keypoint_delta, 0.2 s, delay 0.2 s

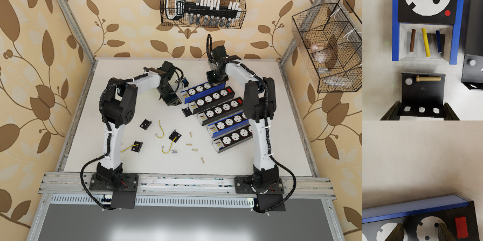R 171 825 716, -12 91 39, 96 0 28, 40. L -44 848 606, 28 95 16, 46 1 -89, 50. Camera 884, 0 87 50, 100 0 0

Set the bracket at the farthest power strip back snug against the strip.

R501506500504503496495503493 L509510509501497506514498489
